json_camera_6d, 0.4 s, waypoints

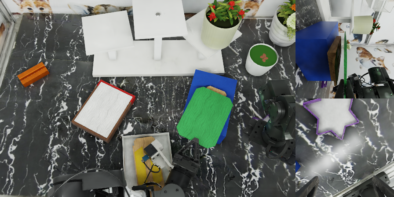R 328 142 760, 15 50 85, 81 43 -39, 90. L 128 121 746, 44 -81 40, -1 -45 -89, 3. Camera 836, -1 -44 -90
{"right": {"position": [0.328, 0.142, 0.760], "rotation": [0.562, -0.755, 0.339, 0.813, 0.429, -0.394], "gripper": 0.090}, "left": {"position": [0.128, 0.121, 0.746], "rotation": [-0.899, -0.387, 0.205, -0.012, -0.447, -0.895], "gripper": 0.003}}

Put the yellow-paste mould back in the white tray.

{"right": {"position": [0.328, 0.141, 0.760], "rotation": [0.562, -0.756, 0.335, 0.813, 0.430, -0.393], "gripper": 0.091}, "left": {"position": [0.129, 0.122, 0.751], "rotation": [-0.899, -0.388, 0.202, -0.008, -0.447, -0.895], "gripper": 0.000}}
